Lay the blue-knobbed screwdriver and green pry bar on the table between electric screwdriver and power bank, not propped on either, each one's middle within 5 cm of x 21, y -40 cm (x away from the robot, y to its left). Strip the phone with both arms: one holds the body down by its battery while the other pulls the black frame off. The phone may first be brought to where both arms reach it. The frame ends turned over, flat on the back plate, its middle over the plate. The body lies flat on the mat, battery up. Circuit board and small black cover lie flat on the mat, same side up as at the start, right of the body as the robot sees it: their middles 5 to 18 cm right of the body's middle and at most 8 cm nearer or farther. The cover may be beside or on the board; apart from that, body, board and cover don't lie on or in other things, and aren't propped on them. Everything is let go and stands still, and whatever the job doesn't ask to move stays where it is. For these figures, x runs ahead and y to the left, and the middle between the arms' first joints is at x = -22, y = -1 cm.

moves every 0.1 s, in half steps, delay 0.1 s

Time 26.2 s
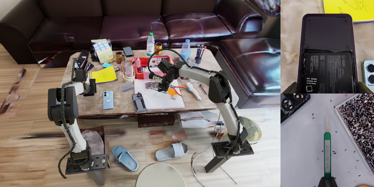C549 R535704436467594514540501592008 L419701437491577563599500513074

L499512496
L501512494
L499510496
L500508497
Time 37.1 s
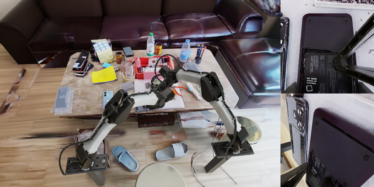C549 R525715428435570469560572535000 L525716421486577562598501520074

R513548488497496495500
R513548488498496494500
R513548488497496492500
R512548486497496492500
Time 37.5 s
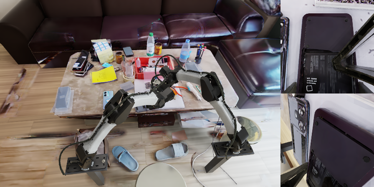C549 R525715428434568468559573534000 L525716421486577562598501520074

R514548485499496491500
R513548488499496491500
R515546487497496490500
R516546488499498488500
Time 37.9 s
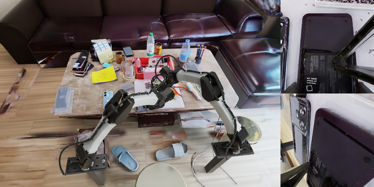C549 R525715428433567468557574535000 L525716421486577562598501520074

R516546488499498488500
R516546488498498487500 L504492502
R517546490498498487500 L505484504
R517546490498498487500 L507476507
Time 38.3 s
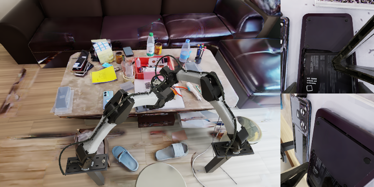C549 R525715428432566468557575535000 L525716421486577562598501520074

R517546490498498487500 L509470509
R517546490498498487500 L510466510
R516546491500500486500 L511462512507500503490
R516546491500500486500 L511466512508498501490
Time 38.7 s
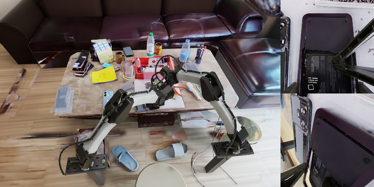C549 R525715428432566467556575535000 L525714421486580558598503520074

R516546491500500486500 L509468513510498500490
R517546493500500486500 L510472515512498499490
R517546493500500486500 L510474515513498498490
R517546493500500486500 L510474515513498498490
